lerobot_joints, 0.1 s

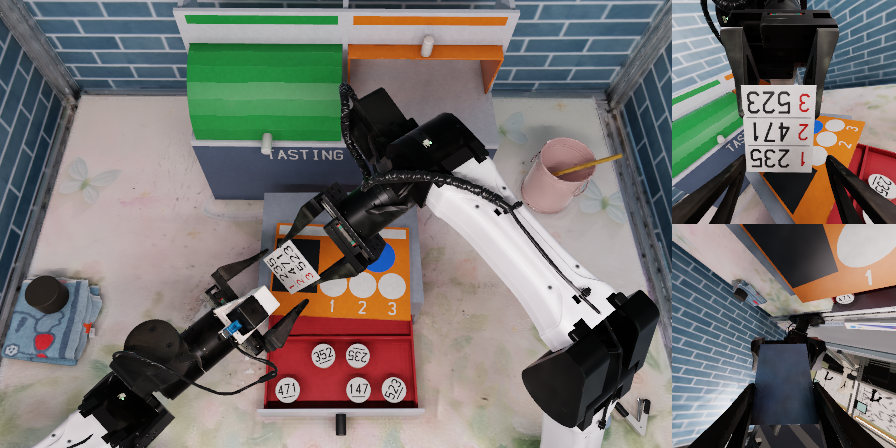R joints 35 114 116 -78 -53 78, 258 44 266, -34 74 -58, -66 -63 -41, 59. L joints -40 53 16 33 6 24, 245 76 219, 69 -72 -6, -68 -62 -39, 81. Camera 2 -4 867, 45 1 -89, 1 -100 -1
{"right_j1.pos": 35.3, "right_j2.pos": 113.8, "right_j3.pos": 116.5, "right_j4.pos": -78.4, "right_j5.pos": -52.9, "right_j6.pos": 77.8, "right_grip.pos": 63, "left_j1.pos": -39.8, "left_j2.pos": 53.0, "left_j3.pos": 16.3, "left_j4.pos": 32.8, "left_j5.pos": 6.1, "left_j6.pos": 23.7, "left_grip.pos": 87}

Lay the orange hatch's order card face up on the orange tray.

{"right_j1.pos": 35.3, "right_j2.pos": 113.8, "right_j3.pos": 116.5, "right_j4.pos": -78.4, "right_j5.pos": -52.9, "right_j6.pos": 77.9, "right_grip.pos": 59, "left_j1.pos": -40.3, "left_j2.pos": 52.7, "left_j3.pos": 18.0, "left_j4.pos": 33.8, "left_j5.pos": 6.1, "left_j6.pos": 24.2, "left_grip.pos": 87}
